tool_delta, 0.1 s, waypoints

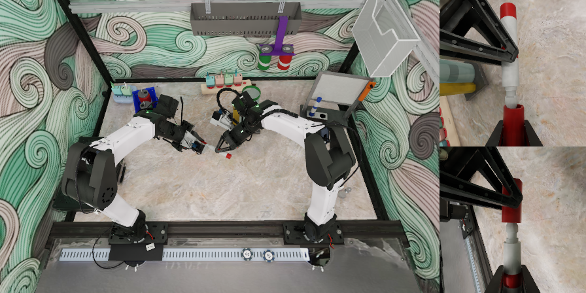R -16 745 426, -71 66 -23, 39 65 66, 17. L -89 747 458, 66 74 11, -47 53 -71, 19. Camera 876, -2 86 51, 100 2 0

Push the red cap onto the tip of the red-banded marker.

R512500507497503504483 L505500503500500501481
